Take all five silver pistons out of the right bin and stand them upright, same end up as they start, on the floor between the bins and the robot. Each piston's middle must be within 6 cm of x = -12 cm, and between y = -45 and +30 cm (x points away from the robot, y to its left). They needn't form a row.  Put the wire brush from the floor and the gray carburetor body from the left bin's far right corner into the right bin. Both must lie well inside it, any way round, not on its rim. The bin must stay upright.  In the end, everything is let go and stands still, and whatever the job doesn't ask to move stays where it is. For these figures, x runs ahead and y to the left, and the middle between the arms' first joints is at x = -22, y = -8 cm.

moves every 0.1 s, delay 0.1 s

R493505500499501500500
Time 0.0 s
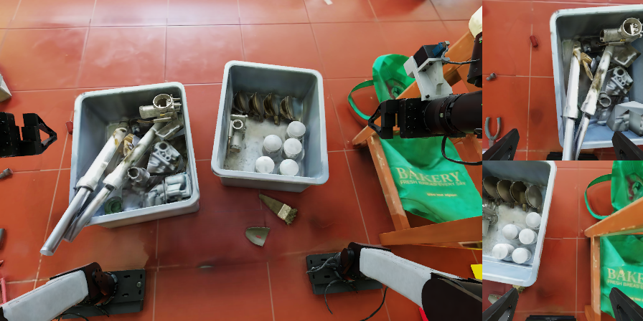C568 R581602316495589546599501510095 L405605302497590543599498511094

R487510500497502501500
R477519500495503501500
R471524500494505502500
R469527500493507502500
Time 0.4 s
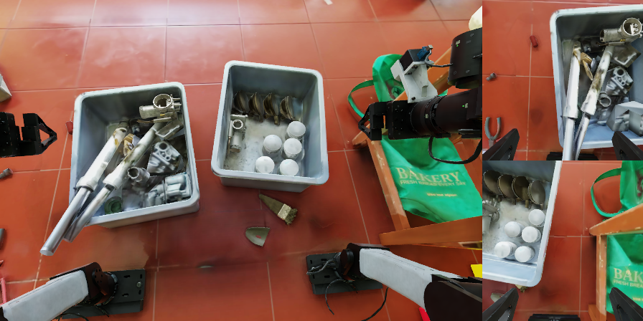C568 R574608316494591541599502511095 L405605302497590543599498511094

R470527500494509502485
R472528502494510502485
R472530503493510502492
R473532504493510502488
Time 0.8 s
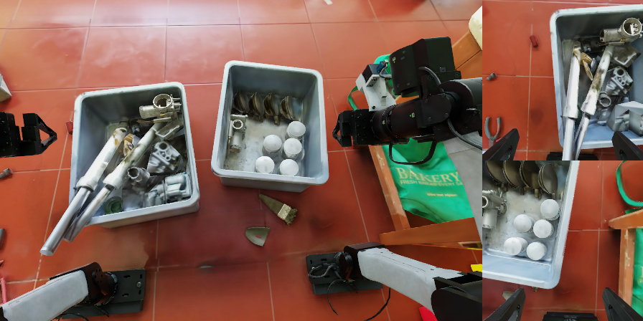C568 R563616315493594534600504508080 L405605302497590543599498511094

R473533503493510501488
R473533503494510501493
R475534503494509501500
R476536503494509502500
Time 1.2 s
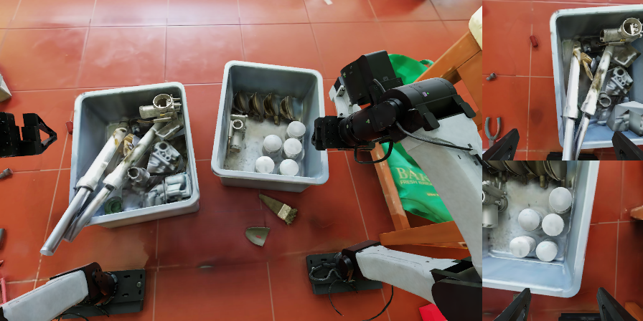C568 R554627315494596526600506502069 L405605302497590543599498511094

R477537503494509501500
R479539502495508501500
R481540502495507501500
R484539502496506501500
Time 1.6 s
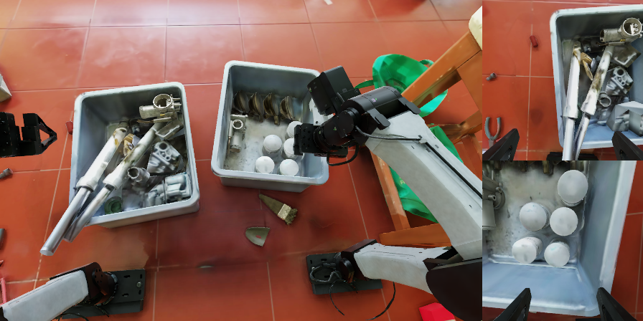C568 R547640315494598520600506496069 L405605302497590543599498511094

R488528503497505501500
R491524502498503501500
R494521502
R496523499498502500500
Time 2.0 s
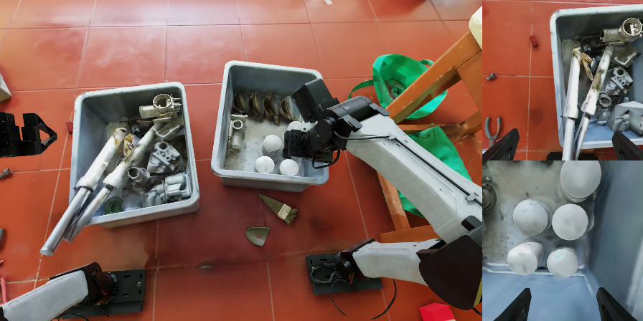C568 R544648316495598518599507492069 L405605302497590543599498511094

R496521498497501500500
R496518498
R497515498
R497514497
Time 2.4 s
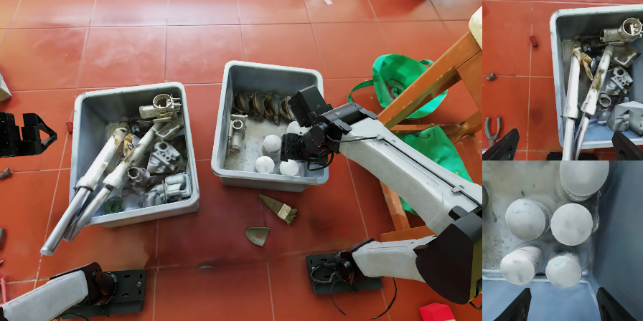C568 R544653316495598518599507492069 L405605302497590543599498511094

R498514496497500499500
R498514496497500499500
R498513495496500499500
R499510495497501499500
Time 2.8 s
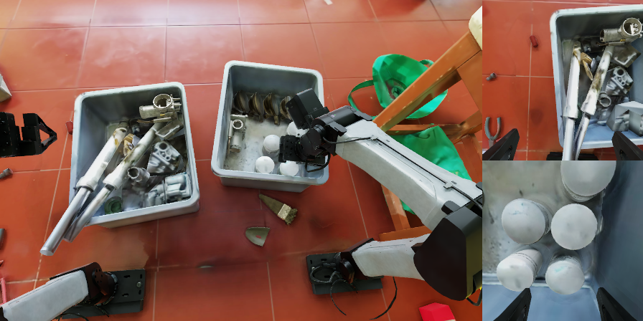C568 R543656317495598517599507492069 L405605302497590543599498511094

R499508495497501499500
R499506494
R500506494497500499500
R500506494497500499500
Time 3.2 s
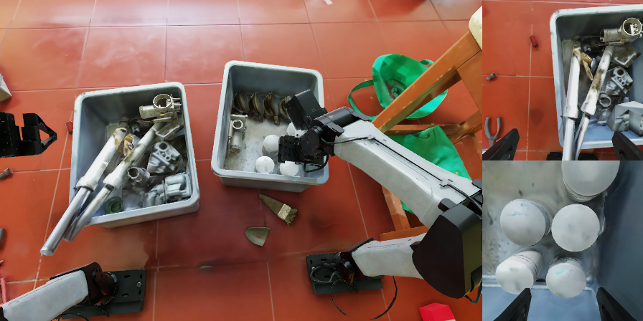C568 R543656317495598518599507491069 L405605302497590543599498511094

R501506494497500499500
R501505495497500499500
R501503496
R500501497
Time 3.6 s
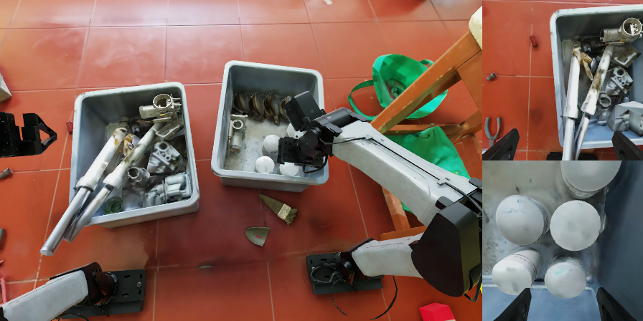C568 R543658316495599516599506491069 L405605302497590543599498511094

R500500497
R500500497
hold
hold
hold
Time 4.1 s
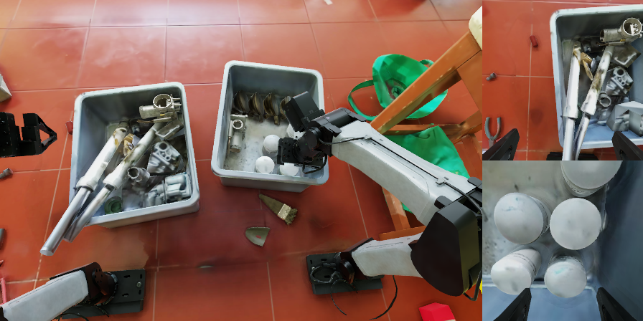C568 R543658316496599515599506491069 L405605302497590543599498511094

hold
hold
R500509499497500499494
R500520498494500497494
R500528498492500496500
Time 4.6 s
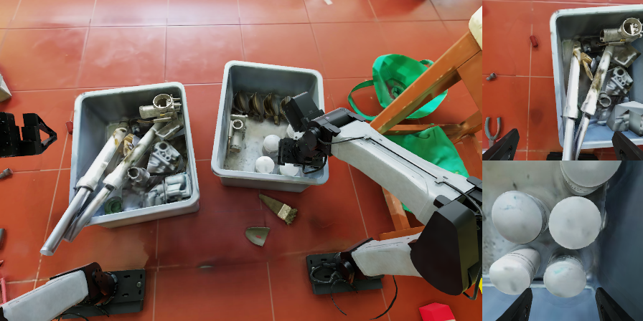C568 R543660315497599513600504491063 L405605302497590543599498511094

R500531498492500496500
R500523500495500497500
R499516502497500499500
R498508503
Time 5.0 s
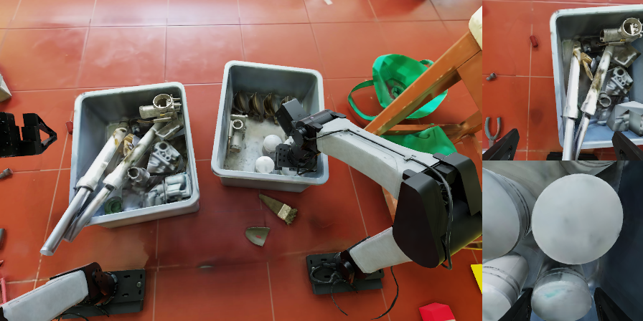C568 R544669314502600504600498491063 L405605302497590543599498511094

R499505503
R499503503500500500460
R499502502500500500460
R500503501500500500460
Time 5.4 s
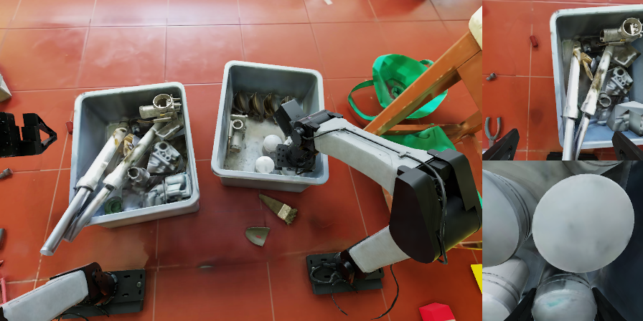C568 R543669314501600504600499491056 L405605302497590543599498511094

R500503501500500500460
R500503501500500500460
R500497501
R500491501
R500483501
R500475502
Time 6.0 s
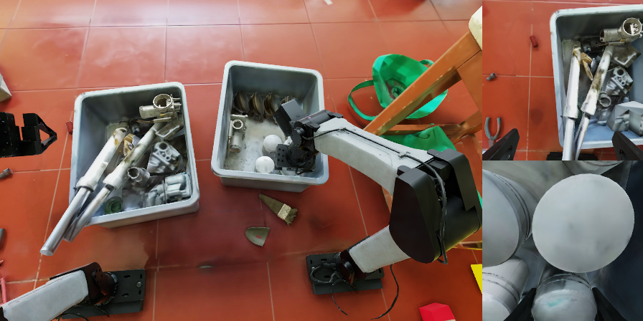C568 R543668314502600503600498491056 L405605302497590543599498511094

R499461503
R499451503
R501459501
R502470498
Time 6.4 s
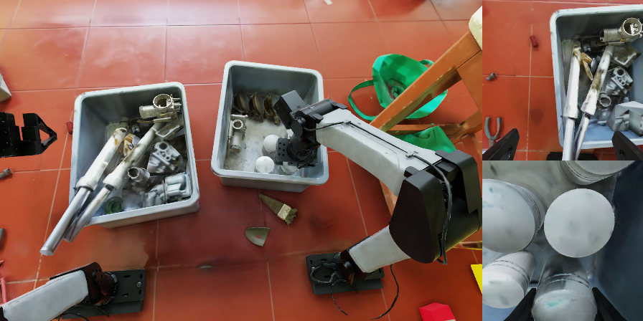C568 R542660316502600503600499491056 L405605302497590543599498511094

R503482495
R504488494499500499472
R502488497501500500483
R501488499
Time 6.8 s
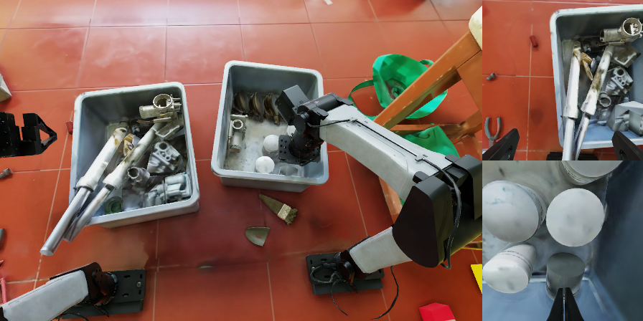C568 R543658315502600501600498491000 L405605302497590543599498511094

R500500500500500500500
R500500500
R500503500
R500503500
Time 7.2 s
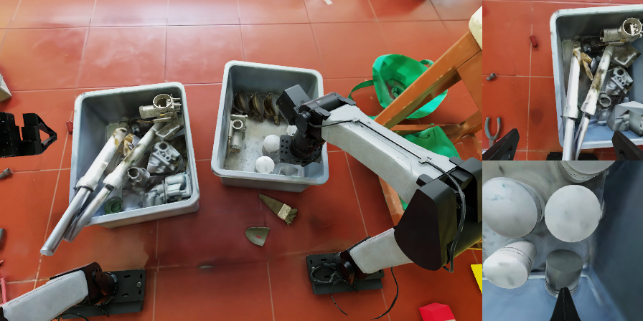C568 R543657314502600502600498491007 L405605302497590543599498511094

R500507498498501500540
R501511497496503501540
R501513496496503501540
R501515496495504501526
R502518495494503500519
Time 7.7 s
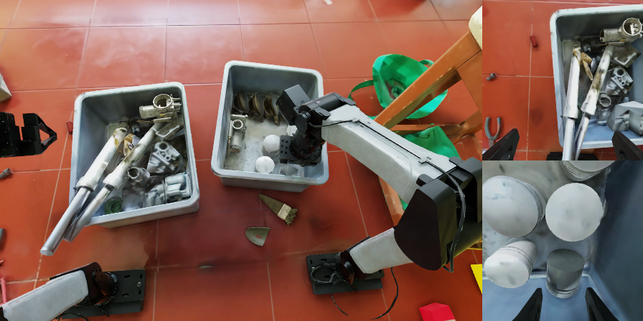C568 R543658314501600500599499490061 L405605302497590543599498511094

R502519495494504501506
R503517496495503500500
R503515497496503500500
R502514498496503500500
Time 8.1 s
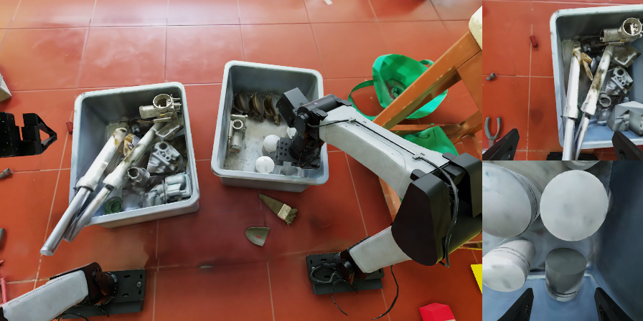C568 R543660313501600497599499488064 L405605302497590543599498511094

R502513498497503500500
R503512498497502500500
R503510498497502500500
R503509498
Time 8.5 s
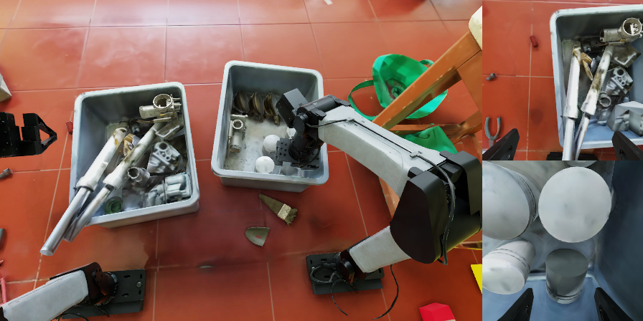C568 R543661313500600496599500487064 L405605302497590543599498511094

R503509498
R503509498
R502509498
R501506499
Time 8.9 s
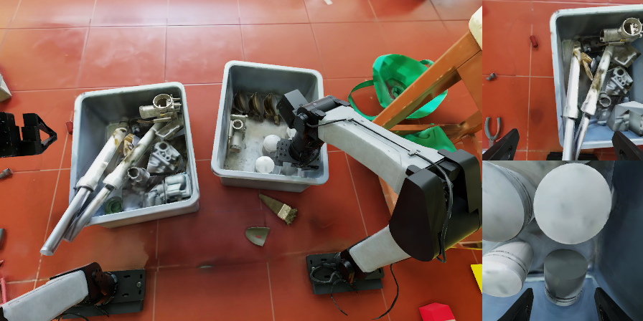C568 R543663312500600494599499486064 L405605302497590543599498511094

R500502500
hold
hold
hold
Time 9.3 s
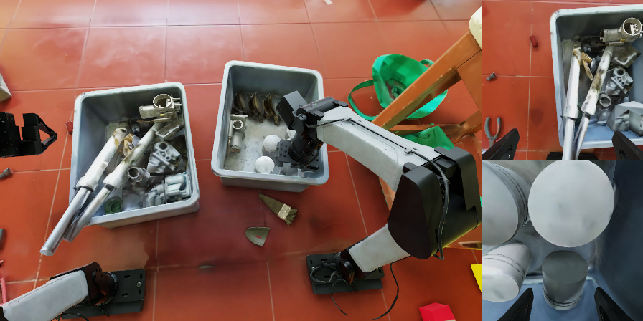C568 R543663312500600494599499486064 L405605302497590543599498511094

R501508500
R501516500
R501522500
R500524501
R499519504
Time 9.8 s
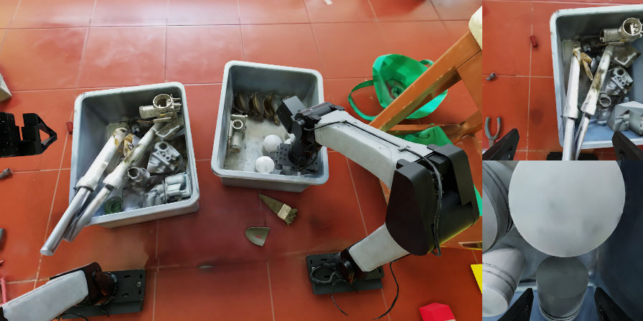C568 R544669311501600492599498485064 L405605302497590543599498511094

R498514505
R498508505
R498505504
R499503502501499500460
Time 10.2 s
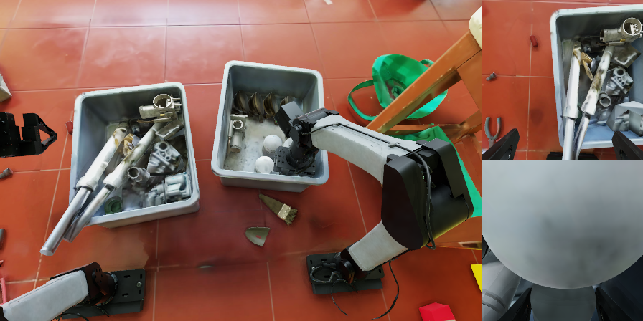C568 R544673312500600493599499485064 L405605302497590543599498511094

R499502501501499500460
R500501500501499500460
R500501500501499500460
R500501500500499500460
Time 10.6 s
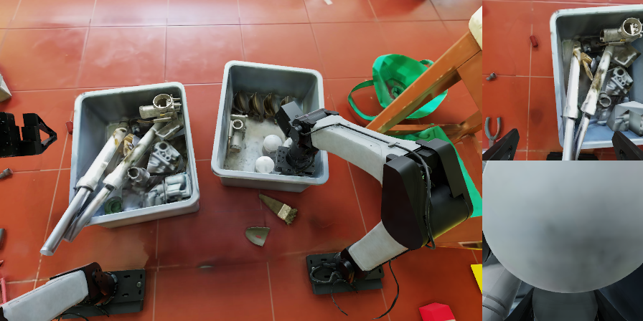C568 R544673312500600493599499485056 L405605302497590543599498511094

R499495502503499501490
R498489505505500502490
R497479508508500504490
R496468512511500505490
R494454516513499506490
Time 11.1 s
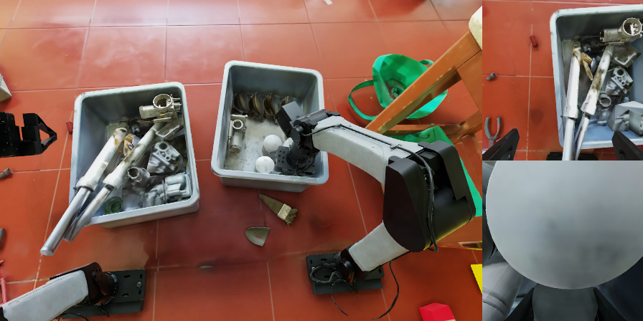C568 R543669313497600499599502485056 L405605302497590543599498511094

R494446518514500507490
R495457515510500505490
R497470510507499503490
R499483503503499501490
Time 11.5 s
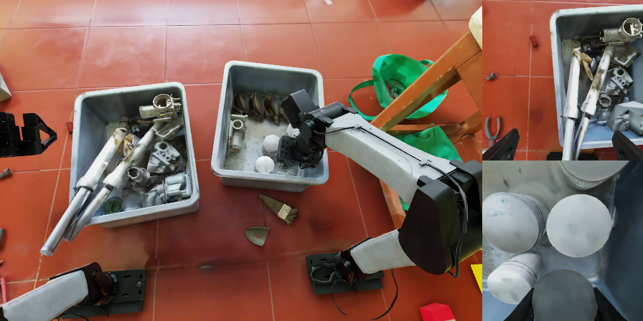C568 R542661317493599508599508485056 L405605302497590543599498511094

R500487502
R499487503
R499487504503499501490
R498487504503499502490
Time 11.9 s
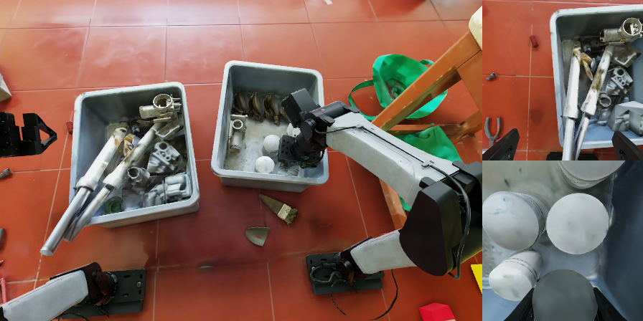C568 R542660316494600507599507485056 L405605302497590543599498511094

R498489504503499502490
R499493503
R500498501
hold
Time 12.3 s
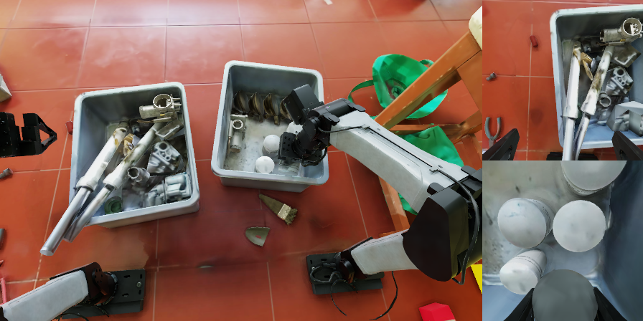C568 R542657317492599509599509486056 L405605302497590543599498511094

hold
hold
R499488500501500501490
R499475500503500501490
R497452499505499503490
